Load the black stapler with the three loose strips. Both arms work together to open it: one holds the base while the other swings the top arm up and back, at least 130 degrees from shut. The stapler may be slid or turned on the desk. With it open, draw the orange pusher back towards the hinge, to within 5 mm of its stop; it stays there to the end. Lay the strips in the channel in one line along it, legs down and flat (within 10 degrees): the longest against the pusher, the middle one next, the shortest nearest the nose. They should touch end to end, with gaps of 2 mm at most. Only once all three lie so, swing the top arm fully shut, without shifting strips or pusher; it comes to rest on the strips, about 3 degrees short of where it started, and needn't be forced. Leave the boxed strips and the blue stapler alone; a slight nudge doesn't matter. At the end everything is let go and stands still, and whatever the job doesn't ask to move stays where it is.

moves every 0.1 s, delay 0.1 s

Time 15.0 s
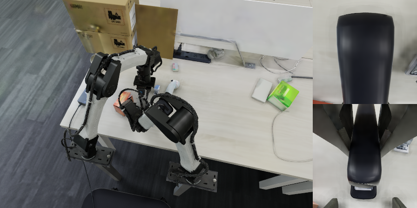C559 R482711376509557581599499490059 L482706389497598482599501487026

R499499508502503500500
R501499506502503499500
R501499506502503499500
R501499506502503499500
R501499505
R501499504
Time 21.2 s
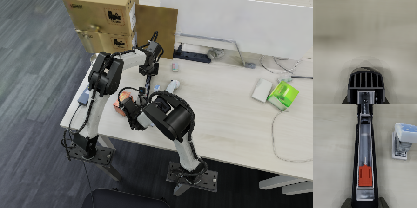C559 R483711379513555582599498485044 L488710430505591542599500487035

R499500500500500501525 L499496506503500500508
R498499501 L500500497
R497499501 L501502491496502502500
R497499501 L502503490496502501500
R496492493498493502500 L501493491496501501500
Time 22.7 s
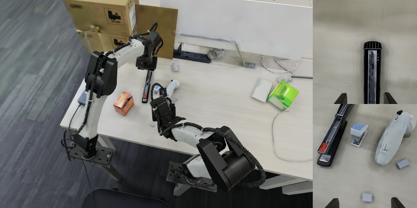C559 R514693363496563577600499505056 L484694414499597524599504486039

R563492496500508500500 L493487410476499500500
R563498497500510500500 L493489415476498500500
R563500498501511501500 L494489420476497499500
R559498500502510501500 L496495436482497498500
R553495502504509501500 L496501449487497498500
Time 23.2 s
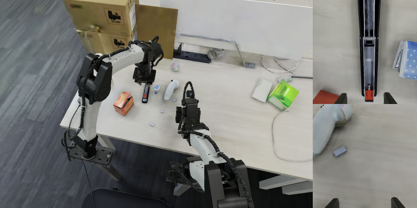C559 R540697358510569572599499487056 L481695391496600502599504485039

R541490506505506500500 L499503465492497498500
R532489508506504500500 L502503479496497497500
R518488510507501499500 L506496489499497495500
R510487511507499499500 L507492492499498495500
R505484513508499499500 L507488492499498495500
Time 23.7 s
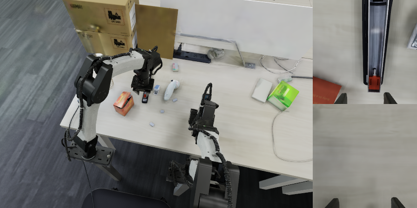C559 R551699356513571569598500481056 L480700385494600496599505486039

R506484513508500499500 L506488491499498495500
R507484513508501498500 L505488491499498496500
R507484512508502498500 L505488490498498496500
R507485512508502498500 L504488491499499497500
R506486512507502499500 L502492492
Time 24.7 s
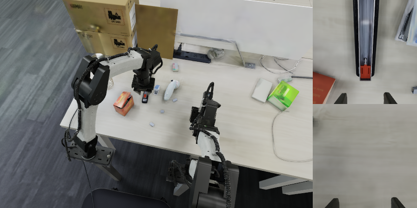C559 R552696359515566574598500481056 L481697383498600495599501487039

R501497501
R501498501
hold
hold
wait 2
L500506502500500500460
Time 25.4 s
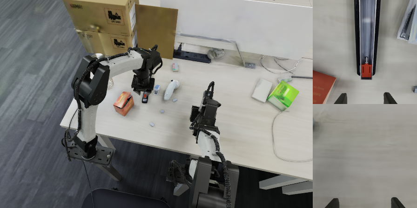C559 R552695360515565574598500481057 L481697382498600495599501487039

L500510503500500500460
L501510504500500500483
L502512507
L503513508
L503516509
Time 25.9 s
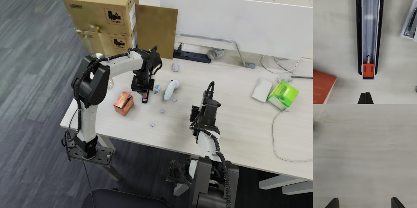C559 R552695360515565574598500481057 L481698382497600494599502487000

L503518509501501499500
L503520509
L504521509
L504519509
L503516509
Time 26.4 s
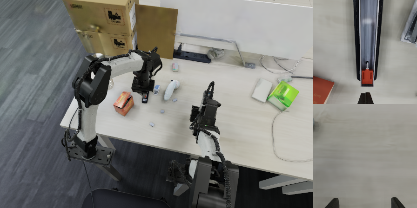C559 R552695360515565574598500481057 L481701382498600495599502487000

L503513507
L502512507
L502512506
L502512506
L501511506
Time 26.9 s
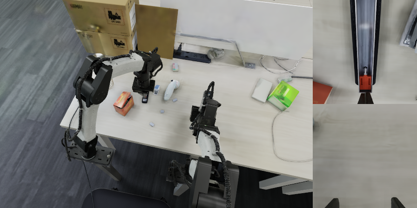C559 R552695360515565574598500481057 L482702383498600495599501486000

L500507504
L500504504
L500504503
L500504503
L499504503
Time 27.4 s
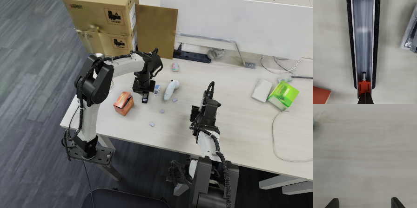C559 R552695360515565574598500481057 L482703383499600494599501486000

L500504503
L500503505
L501503507
L502503515
L502503522
L503503528
L502502527
L502502524
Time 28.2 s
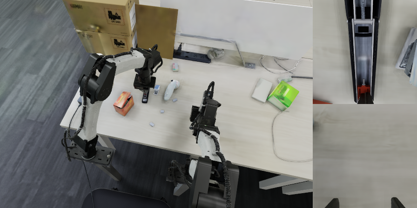C559 R552695360515565574598500481057 L483704392501600496599499487000

L502501522498501502500
L502501519497502503500
L501501516497502503500
L500501511497502503500
L500500507497501503500
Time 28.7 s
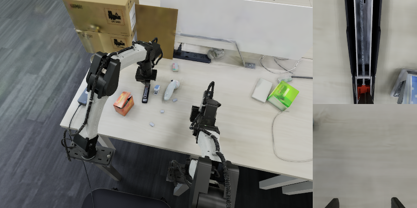C559 R552695359515566574598500481057 L484704403500600497599499487000

L499500503498501503500
L499500503
L500491504
L500482506
L500473505
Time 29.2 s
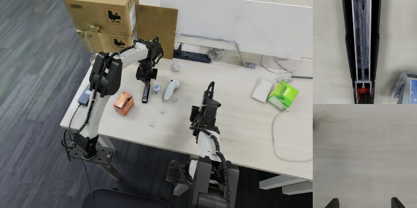C559 R552695359515566574598500481057 L485704404499600495599500486000

L499464501
L507464489501506500500
L516469479502512499500
L526477469506525497500
L536475464511535494500
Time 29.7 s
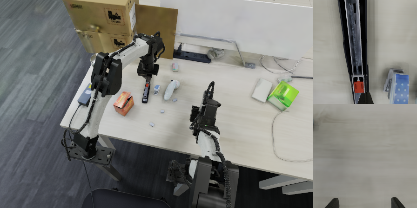C559 R552695359515566574598500481057 L488700403499600495598500478000

L549471464516542489500
L558468471520544485500
L561471474521545483500
L561475474521545483500
L555481478519540484500
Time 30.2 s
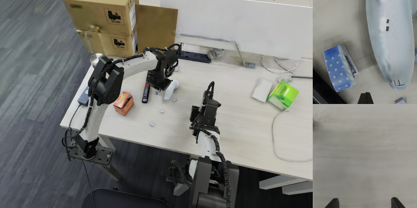C559 R552695359515566574598500481057 L506700385511599507568498426000

L550485482517535485500
L538491491513523487500
L528498497509514489500
L518501500506507492500
L512501501504503494500
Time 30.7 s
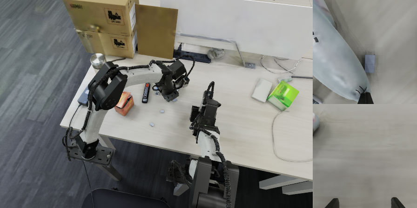C559 R552695359515566574598500481057 L515704381521597512548500412000

L510497501504502495500
L509494501503501495500
L509492501503501496500
L508491500502501496500
L508490500502501497500
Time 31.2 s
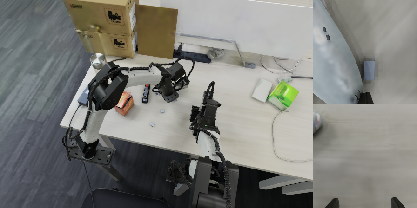C559 R552695359515566574598500481057 L516705382523596513547501412000

L507491499502501497500
L506491500502501497500
L505491500
L504492499
L503492498
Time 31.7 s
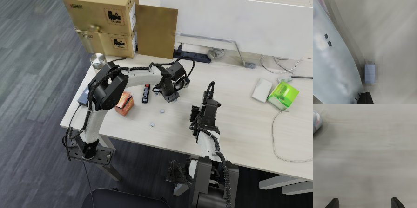C559 R552695359515566574598500481057 L517705382525596514547501412000

L503493498
L502493498
L501493499
L500495500
L500497500
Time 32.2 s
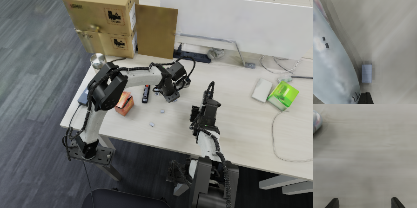C559 R552695359515566574598500481057 L518703382526595515547501412000

hold
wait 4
L507500501
L514499503
L523497507
L529499510
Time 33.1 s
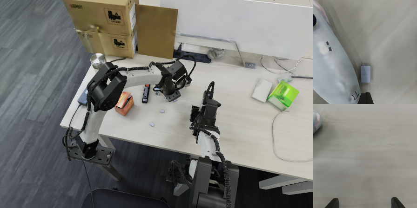C559 R552695359515566574598500481057 L521699383529594517546502411000

L524509511497499504500
L515515509495498506500
L503516509495497506500
L494514509495497506500
L487511510496497505500
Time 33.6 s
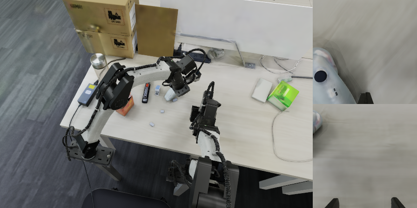C559 R552695359515566574598500481057 L530697387530594517545502411000

L484510511496498505500
L481510513496498504500
L481508513497498504500
L485507510498499503500
L487506507498499503500
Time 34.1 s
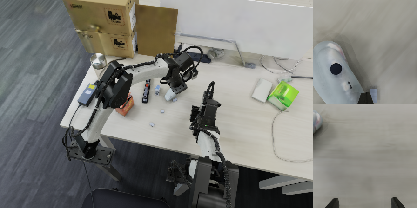C559 R552695359515566574598500481057 L526698390528595516546501411000

L487506505497499503500
L485505506497499503500
L486505505497499503500
L485504506498499503500
L485504505498499503500
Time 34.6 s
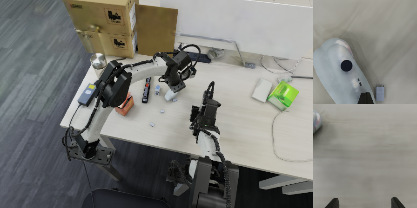C559 R552695359515566574598500481057 L524698392528595516546501411000

L486504504498499503500
L488503503498499502500
L490501502
L490502502
L490501503
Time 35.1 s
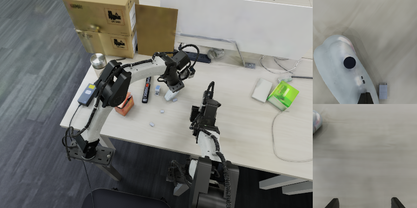C559 R552695359515566574598500481057 L523698392528595515545501411000

L490501503
L491501503
L493502501
L496502498
L499502497
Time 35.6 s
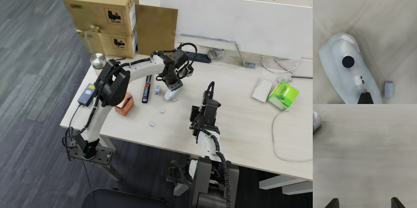C559 R552695359515566574598500481057 L521698394527595515547501412000

L499502498
L500501498
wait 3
L499501501
L497502502
L495501504
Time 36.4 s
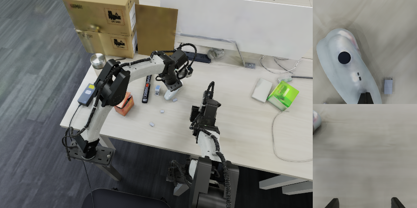C559 R552695359515566574598500481057 L520698393526596514546500411000

L494501505
L494501506
L492500508
L492499509
L494499509
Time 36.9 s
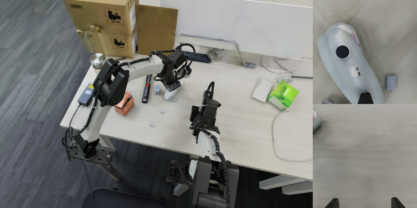C559 R552695359515566574598500481057 L518699393525596514546500411000

L496499507
L499498505
L500498504
L501498504
L501498504
L501498504
L501498504
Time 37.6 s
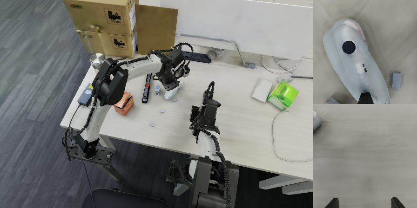C559 R552695359515566574598500481057 L516699394525596513546501411000

L502498503
L503498502
L503498501
L503498501
L503498501
L502499501
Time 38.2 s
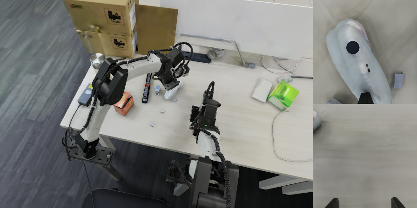C559 R552695359515566574598500481057 L516699395525596514547500411000

L501499500
L501499500
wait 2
L500493499
L500487498
L503484497
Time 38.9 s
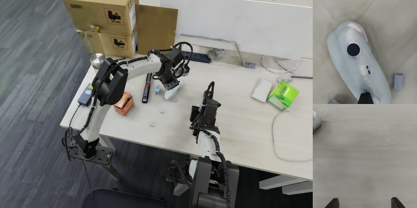C559 R552695359515566574598500481057 L517698395526595514546501411000

L505481495
L516484489
L523488483
L528498478
L528510477499499502500
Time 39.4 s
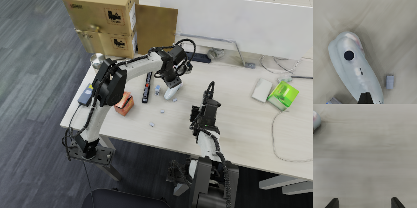C559 R552695359515566574598500481057 L523692392529594515545501411000

L518524485498498504500
L511534495498496505500
L504539503499496505500
L500540506500496504500
L495531508500497504500
